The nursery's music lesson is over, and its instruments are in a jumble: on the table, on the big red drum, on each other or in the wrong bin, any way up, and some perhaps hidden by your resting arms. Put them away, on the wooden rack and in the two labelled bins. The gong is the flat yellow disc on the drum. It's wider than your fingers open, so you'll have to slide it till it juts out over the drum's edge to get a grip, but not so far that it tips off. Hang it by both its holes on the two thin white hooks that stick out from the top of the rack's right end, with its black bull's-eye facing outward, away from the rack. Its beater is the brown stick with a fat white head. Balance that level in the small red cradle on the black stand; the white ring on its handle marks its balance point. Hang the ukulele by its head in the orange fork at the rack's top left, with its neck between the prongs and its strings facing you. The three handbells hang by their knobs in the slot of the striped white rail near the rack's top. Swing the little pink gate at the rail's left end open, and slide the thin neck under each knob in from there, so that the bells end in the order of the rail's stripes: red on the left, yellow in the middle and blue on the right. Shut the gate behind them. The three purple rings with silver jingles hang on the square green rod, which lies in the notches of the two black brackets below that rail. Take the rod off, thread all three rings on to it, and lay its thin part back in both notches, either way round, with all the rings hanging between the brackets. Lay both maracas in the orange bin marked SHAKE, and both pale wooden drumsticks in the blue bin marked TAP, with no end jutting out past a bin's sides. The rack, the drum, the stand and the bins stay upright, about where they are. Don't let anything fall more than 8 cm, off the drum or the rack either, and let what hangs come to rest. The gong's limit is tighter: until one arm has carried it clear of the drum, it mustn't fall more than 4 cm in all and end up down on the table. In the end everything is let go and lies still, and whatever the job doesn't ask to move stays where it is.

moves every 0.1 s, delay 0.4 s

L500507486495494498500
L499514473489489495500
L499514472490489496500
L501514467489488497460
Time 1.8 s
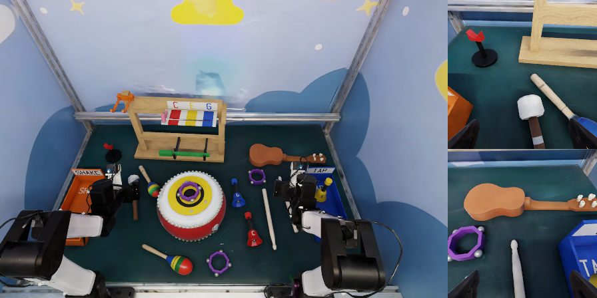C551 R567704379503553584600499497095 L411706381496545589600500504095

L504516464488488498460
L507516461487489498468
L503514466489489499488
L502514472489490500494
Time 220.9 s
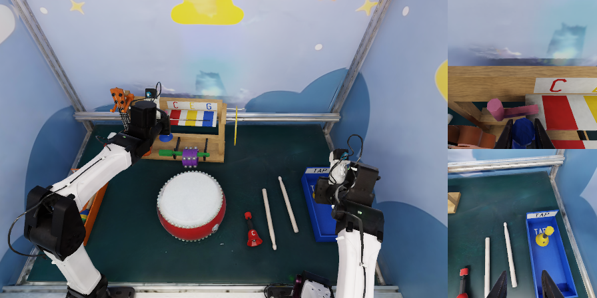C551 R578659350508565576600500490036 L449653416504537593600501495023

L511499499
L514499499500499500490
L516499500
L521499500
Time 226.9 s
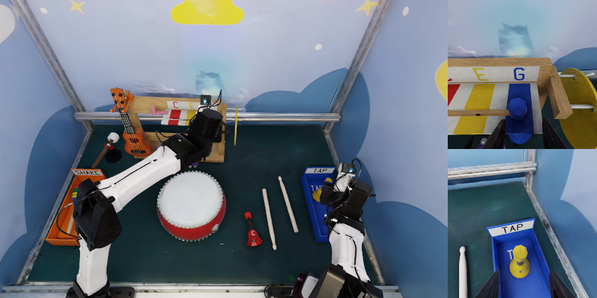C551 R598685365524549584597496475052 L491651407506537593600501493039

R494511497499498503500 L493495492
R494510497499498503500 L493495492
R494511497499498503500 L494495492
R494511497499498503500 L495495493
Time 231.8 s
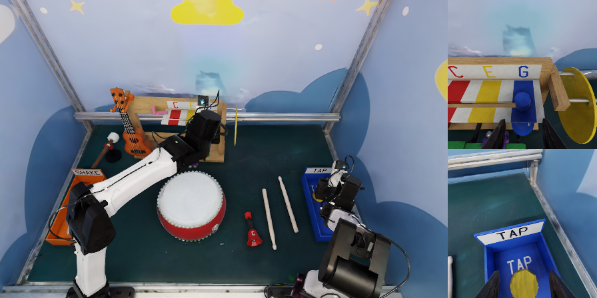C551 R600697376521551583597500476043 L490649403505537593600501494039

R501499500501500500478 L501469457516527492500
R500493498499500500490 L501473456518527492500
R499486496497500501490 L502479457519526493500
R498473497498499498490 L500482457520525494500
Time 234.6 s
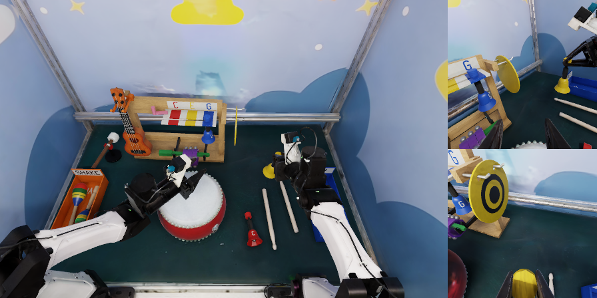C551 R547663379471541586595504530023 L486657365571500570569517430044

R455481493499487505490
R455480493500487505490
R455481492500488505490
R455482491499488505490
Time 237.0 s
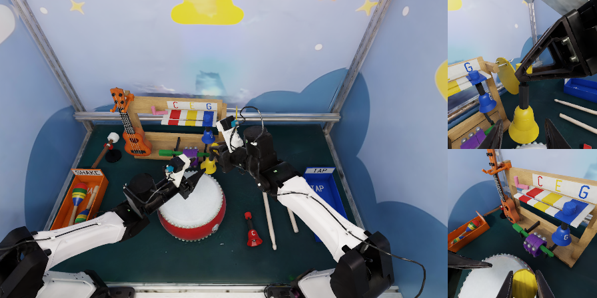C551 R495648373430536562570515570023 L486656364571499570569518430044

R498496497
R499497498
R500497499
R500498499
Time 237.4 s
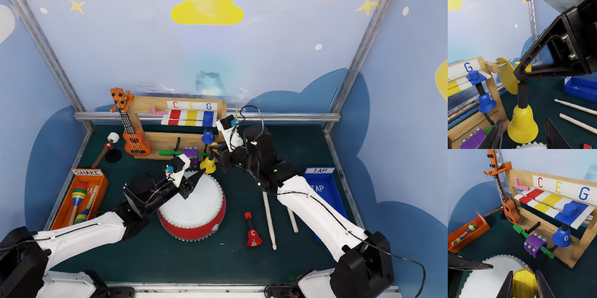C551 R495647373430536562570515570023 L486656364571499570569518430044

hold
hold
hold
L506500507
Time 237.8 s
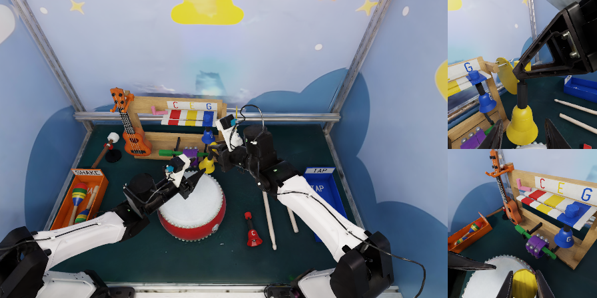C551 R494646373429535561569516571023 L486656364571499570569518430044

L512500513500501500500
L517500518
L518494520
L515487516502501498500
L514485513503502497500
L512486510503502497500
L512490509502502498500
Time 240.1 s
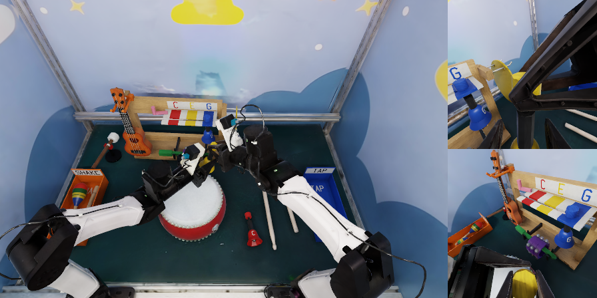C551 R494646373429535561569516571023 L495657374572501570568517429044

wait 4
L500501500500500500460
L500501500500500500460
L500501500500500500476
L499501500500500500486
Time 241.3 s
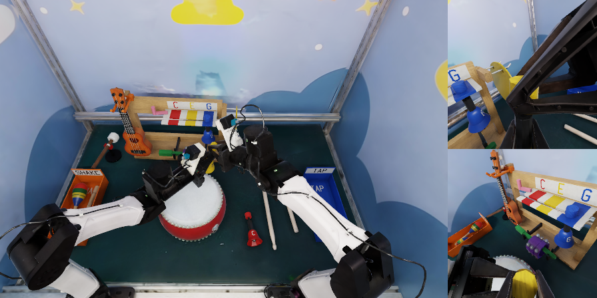C551 R494646373429535561569516571023 L496656374572500569568518429015

hold
hold
R500501500500500500522
R500501500500500500522
R500501500500500500519
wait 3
R507500494499500500500 L489497506500499497490
R514499487498500499500 L477496512500498494490
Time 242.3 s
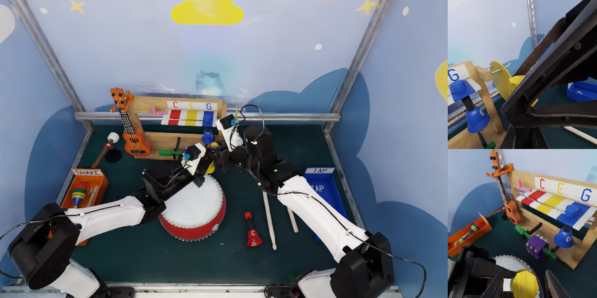C551 R494646373429535561569516571043 L496656374573500569568517429015

R519496484 L465498519500496493490
R519495483 L458500521500495493490
R519499485497499498500 L460500520501496493490
R516504488496499498500 L461499518501496493490
R514507490496499497500 L462500517501496493490
R512506491497499498500 L461502517501496494490
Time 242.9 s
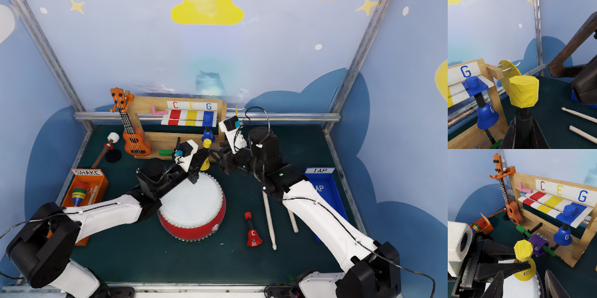C551 R497644370429534562569516571043 L491656377571498570570515430016

R508507494497499498500 L474502511501498495490
R505507496497499498500 L473503511501497496490
R502508498497499498500 L471503512501497496490
R502509499497499497500 L461504517501495495490
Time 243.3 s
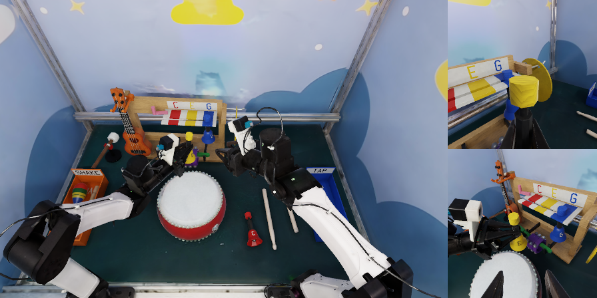C551 R502640366429532563569516570043 L477657385566493575575510435016

R502509500497499497500 L469504513500496496490
R502509499497499498500 L471504512501496497490
R501507500498499498500 L471504512501497497490
R500505500 L464505517501496496490
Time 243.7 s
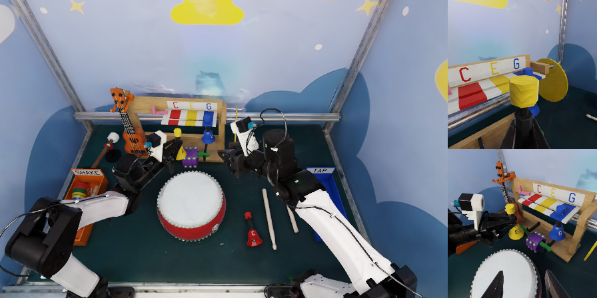C551 R503639365429532563569516570043 L466657391561489578579506439016

R500504500 L470505515500496497490
R500502501 L477502515501497497490
R500502502 L484497515503499497490
R500501502 L483496518504499498490
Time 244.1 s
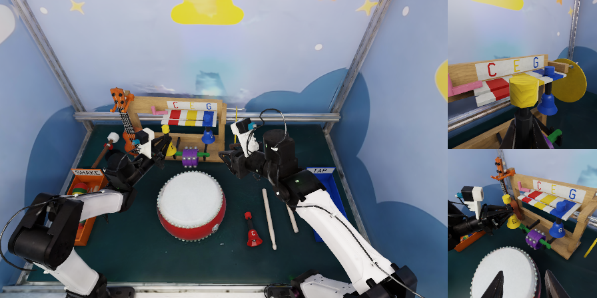C551 R504640364429534562569516570043 L458658395558487580581504442016

L481495519504498498490
L484493515503498498490
L492492512503499499490
L496492511503500499490
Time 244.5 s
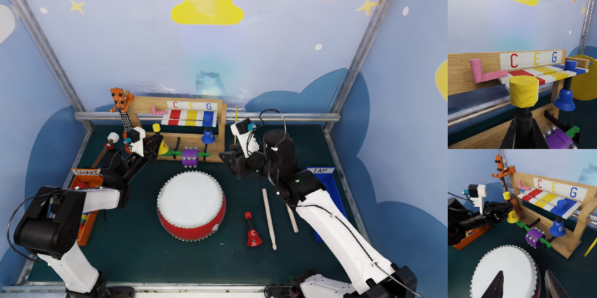C551 R504641364429535561569516571043 L448663401554487583584500446016

L497494512
L497496513
L496497512
L496497512
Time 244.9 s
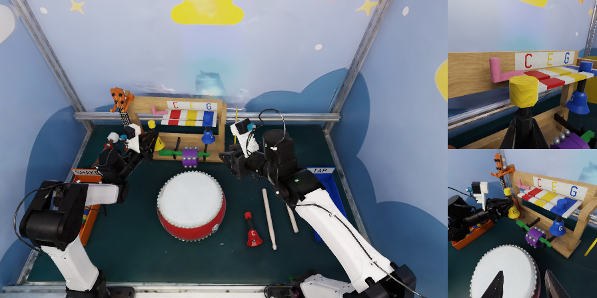C551 R504642364429535561569516571043 L444663405552485584585500447016

L495496509
L495496507
L495496505
L496495504
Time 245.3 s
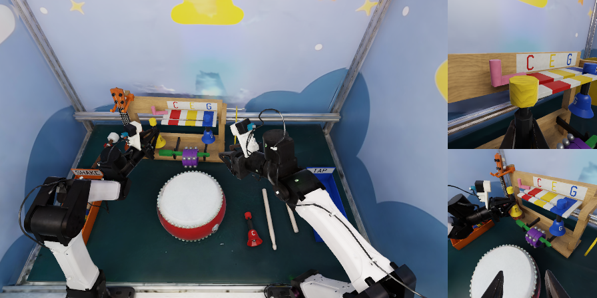C551 R504642364429535561569516571043 L445663408553484583584500446016

L496496504
L496495504
L496496504
L497499503
L498501501
L499502501
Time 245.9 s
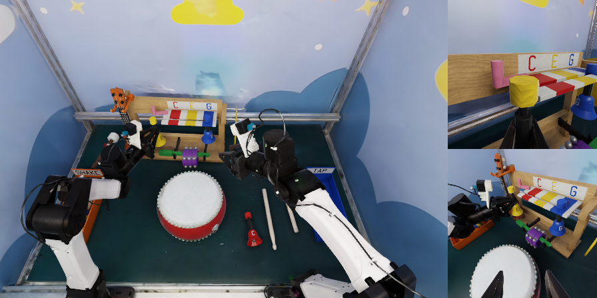C551 R504642364429535561569516571043 L444663409553484583585500447016

hold
hold
L504501505
L507502509
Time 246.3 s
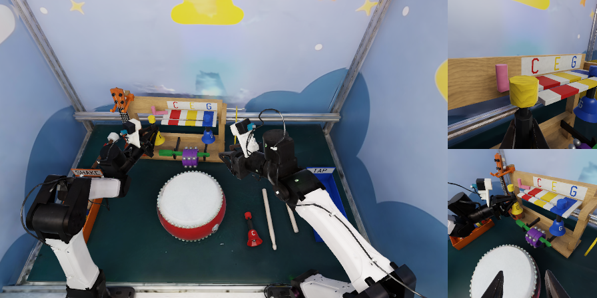C551 R504642364429535561569516571043 L444662410552483584585500447016

L509502513500501500490
L510502513
L510502512
L511503509
L512504507
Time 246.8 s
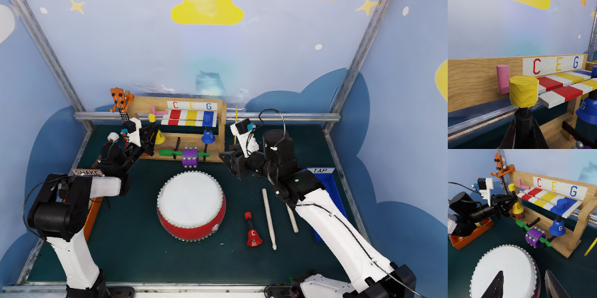C551 R504642364429535561569516571043 L444662411552483584585501447016

L512505505
L512505504
L512504502
L512504501
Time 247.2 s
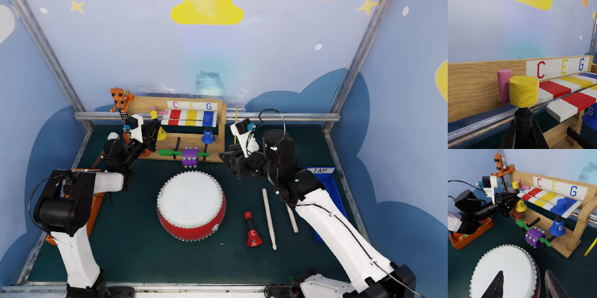C551 R504642364429535561569516571043 L445661415552481583585501447016

L512505500
L510504501
L508504501
L505504501
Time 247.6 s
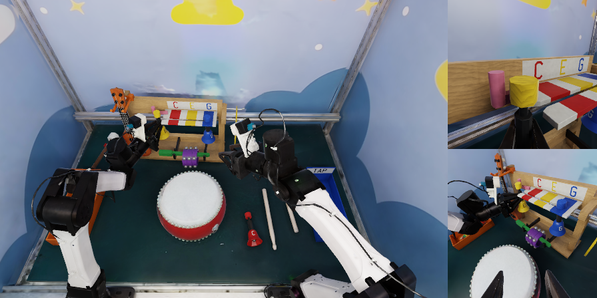C551 R504641364429535561569516571043 L447662416553481583584501446016

L504504501
L505504501
L505504501
L504503500
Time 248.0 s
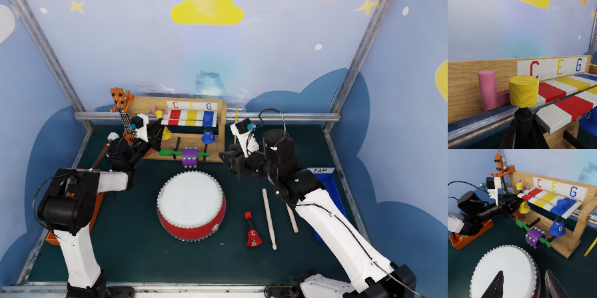C551 R504641364429535561569516571043 L449662416553482583584500446016

hold
hold
hold
hold
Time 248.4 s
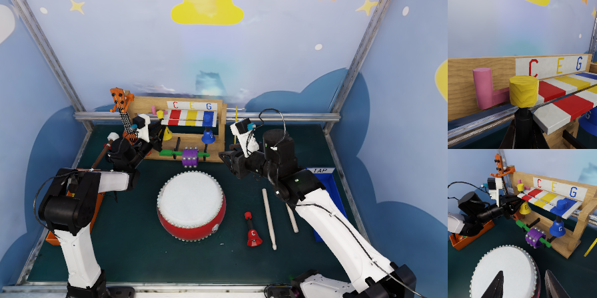C551 R504641364429535561569516571043 L450663416553483583585500447016

L500503500
L501506500
L501506500
L501503499
L501499498
L501500498
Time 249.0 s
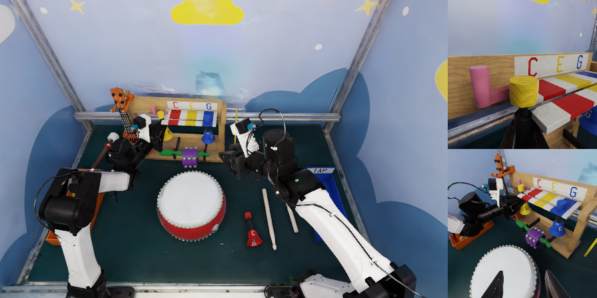C551 R504641364429535561569516571043 L450663416552483583585500447016

L501500498
L500500498
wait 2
L503501498
L506502499
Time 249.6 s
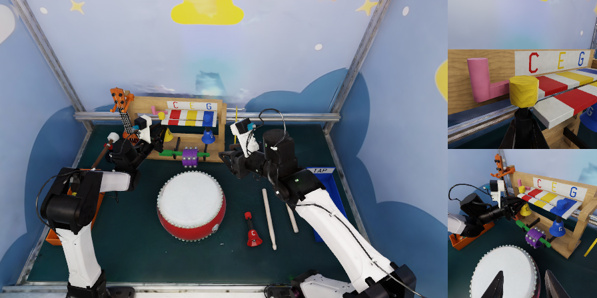C551 R504641364429535561569516571043 L450665417552484584585500447016

L509503499
L510503500
L512502500
L515502501500498500490
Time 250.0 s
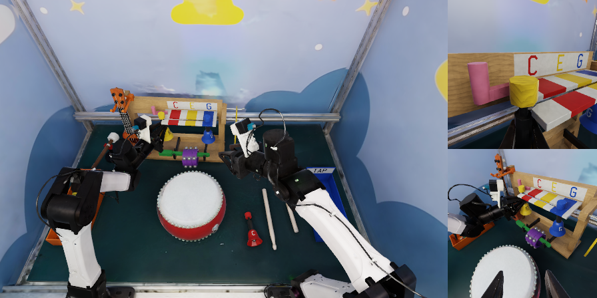C551 R504641364429535561569516571043 L451664417552482583585501447016

L518501501
L520500502
L522500502
L524500502
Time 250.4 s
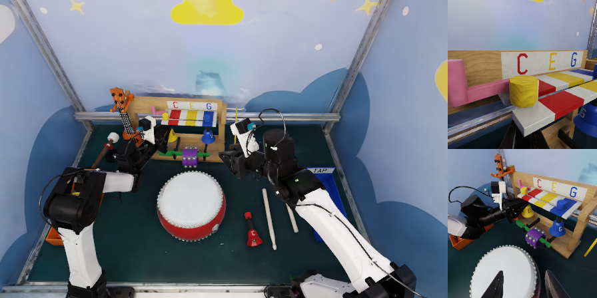C551 R504641364429535561569516571043 L454665416553483583584501446016

L524500502
L524500502
L523501502
L520500502
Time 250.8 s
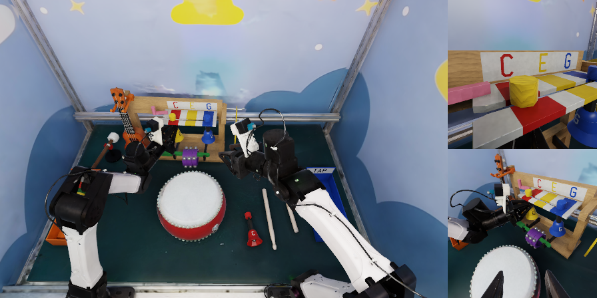C551 R504641364429535561569516571043 L461665416551481584585500448016

L517501502
L511501502
L509501502
L509500502
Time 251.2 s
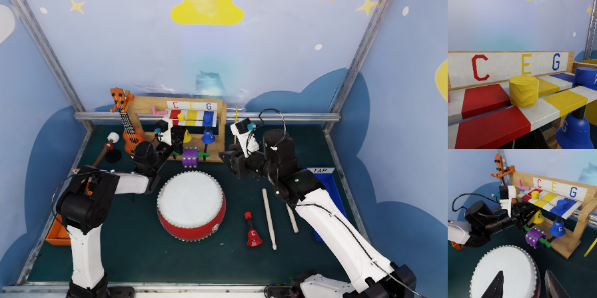C551 R504641364429535561569516571043 L469665415551481584585501448016

L512500501499502501490
L513500501
L513500501
L510500501
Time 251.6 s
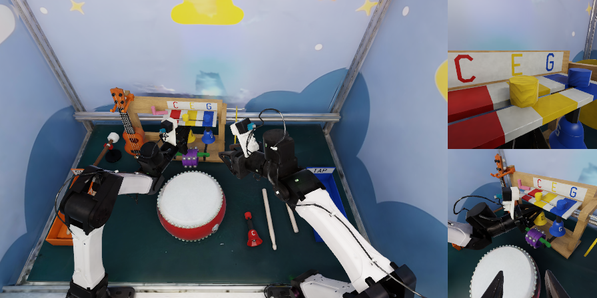C551 R504641364429535561569516571043 L472665415551481584586501448016

L507500501
L505500501
L504500501
L504500501
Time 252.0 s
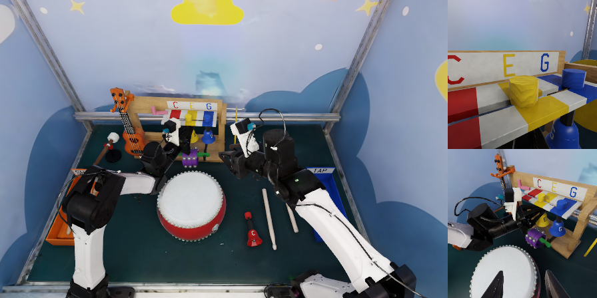C551 R504641364429535561569516571043 L475665415551481584585501448016

L502500501
hold
hold
hold
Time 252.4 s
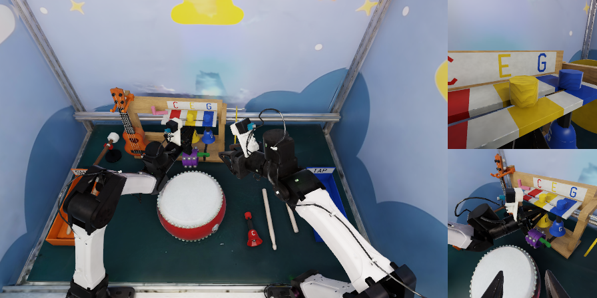C551 R504641364429535561569516571043 L476665415552482584585501448016

hold
R508512500495503496500 L500500500500500500534
R516524501491505493500 L500501500500500500534
R526535502487508489500 L500501500500500500526
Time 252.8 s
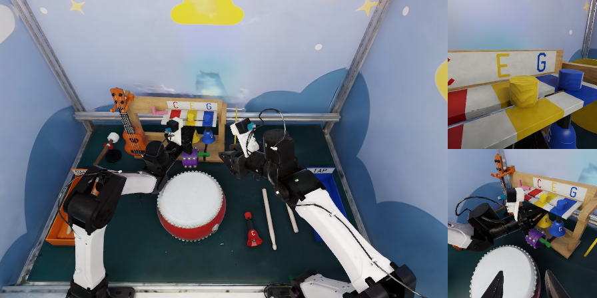C551 R504641364429535561569516571043 L476665415552483584585501447016

R532543502485510487500
R530542501485509487500
R531543499484510487500
R533545498483510486500 L499502500
R530541497485509487500
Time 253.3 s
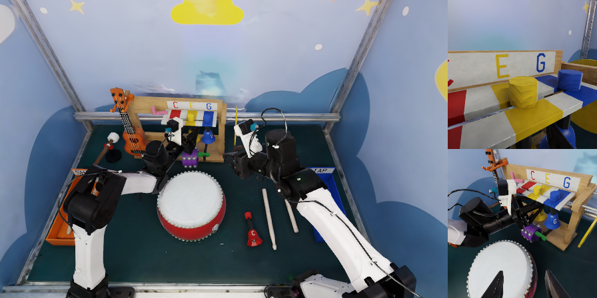C551 R507644365432540562571517568043 L477665415552482583585501447048

R532541497485509487500 L495501495501499499500
R533541496484509487500 L491501490
R530538495485508488500 L490502488
R531540494484508487500 L487502484
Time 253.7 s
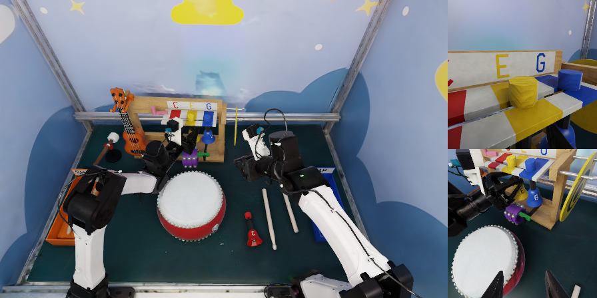C551 R516654367443554562580518558043 L477665415552482583585501447048

R533540493483507487500 L486495481
R531535493484507488500 L487489481504500498500
R532536492483507488500 L487485482505499498500
R533536490483507487500 L486484483504499498500
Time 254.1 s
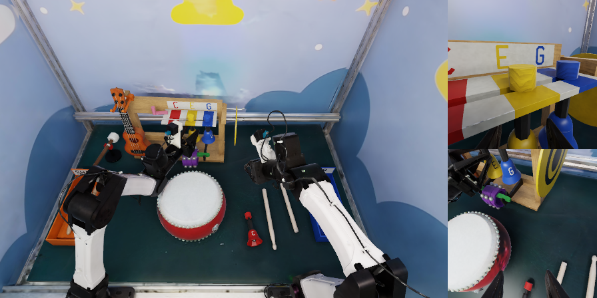C551 R525664368455567559587517547043 L476667414552483584585501447048

R530532489484506488500 L486487485503499499500
R532534488483506488500 L488485490503499499500
R533534487481506488500 L490485494504499498500
R531531488483505489500 L492486495503499498500
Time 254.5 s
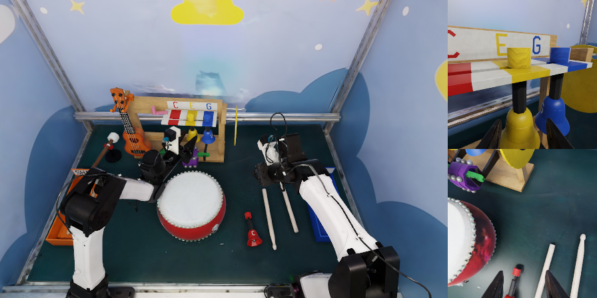C551 R535674368467580551592515537043 L474671409553485584585501447048

R532533486481505489500 L492487495503499499500
R533535483480505489500 L492489496
R530530484482504490500 L492489496
R531532484481504490500 L493489497
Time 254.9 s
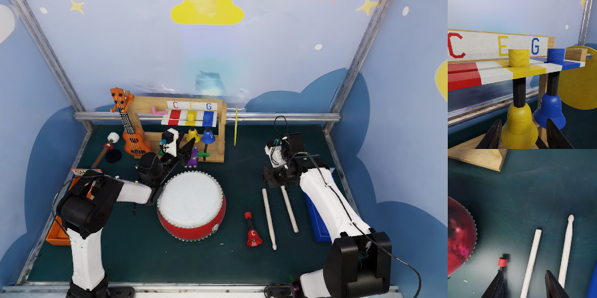C551 R544683368478588541596511527043 L473670407553485584585501447048

R530531484481504490500 L496492498
R529529485482503491500 L499497498
R525528484483502492500 L500501499
R521524484484501493500 L500502500
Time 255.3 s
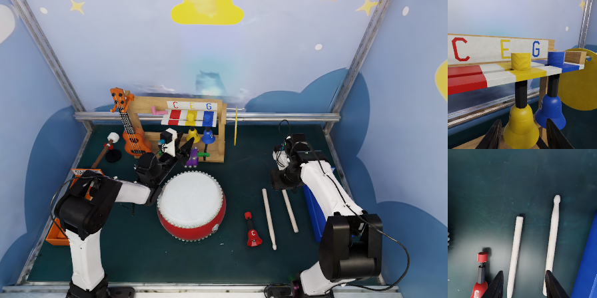C551 R553692367488595529598507519043 L471669406552484584585501447048

R517520485486500494500
R514517486487500495500
R512514485488500496500
R508510484489500496500
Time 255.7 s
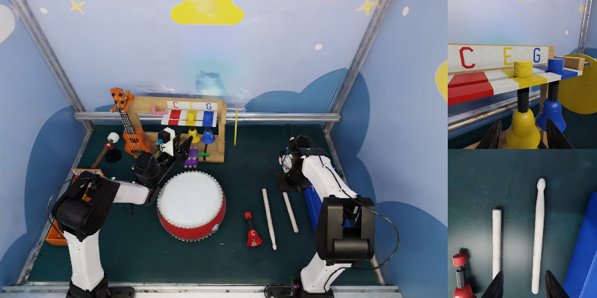C551 R560699368494598519599503514043 L471667406552482584585501447048

R507510485490499497500
R506511485490499497500
R506512486490499498500
R506513486489499498500
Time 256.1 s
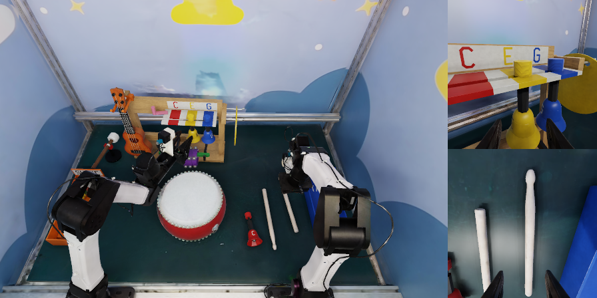C551 R564704368498599512599501512043 L471667405552482584585501447048

R505511487490499498500
R504508486491499498500
R503506484492499498500
R503504484492499498500
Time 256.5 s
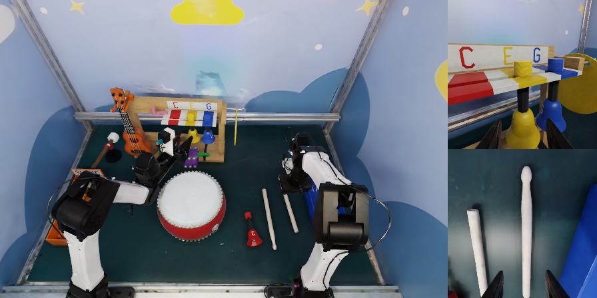C551 R565707369498600509599501511043 L471667405552482584585501447048

R503504484492498498500
R503504484492499498500
R503504483492499498500
R502504484493499498500
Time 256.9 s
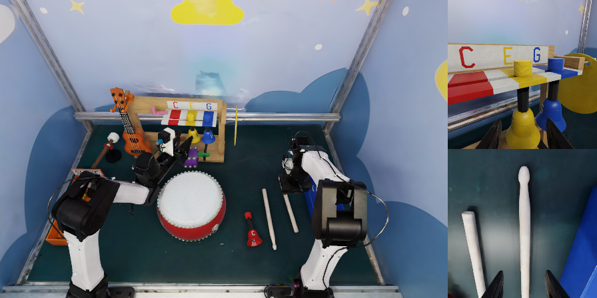C551 R565708369499600507599501511043 L471667405552482584585501447048

R501504488494499499500
R500503492496499499500
R500503495
R500501497
hold
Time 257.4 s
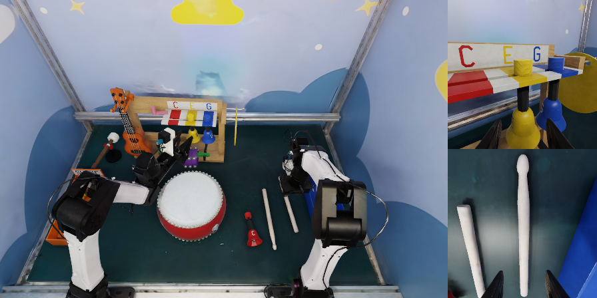C551 R566708367500600504599500512043 L471667406552482584585501447048

hold
hold
R499509503502500500500
R500517506
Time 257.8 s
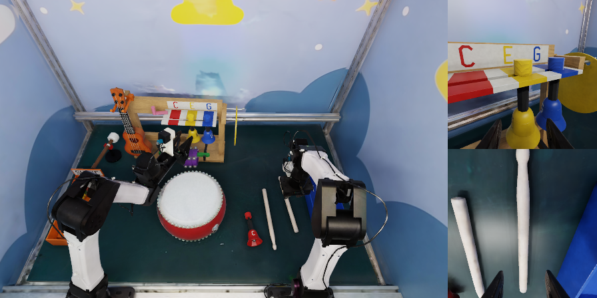C551 R566709365501600501599499513043 L471667406552482584585501447048

R500524505
R500524506
R500521505503501500500
R500516507503501500500
R500513507503501500500
R500512506
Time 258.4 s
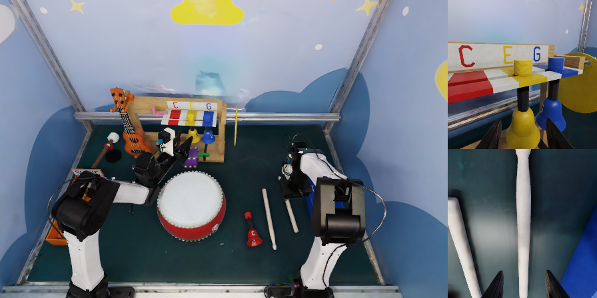C551 R566712365501600500599499513043 L471667406552482584585501447048

R500510504
R500509503
R500510503
R500511501500501501500
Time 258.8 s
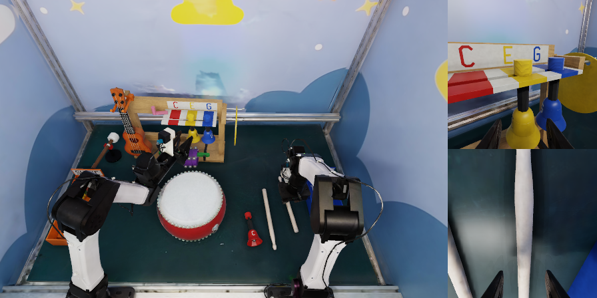C551 R566718365501600500599499513043 L471667406552482584585501447048

R500510501
R500507502
R499504503
R499503503
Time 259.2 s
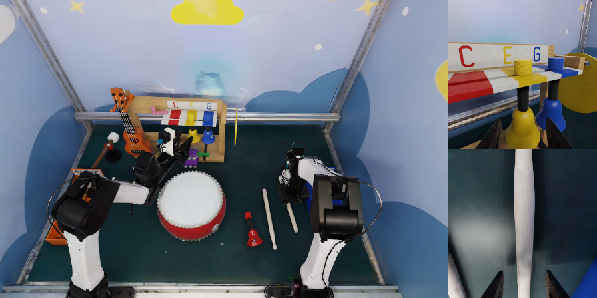C551 R566720365501600500599499513043 L471667406552482584585501447048

R499503502
R499503502
R500503502
R500502501
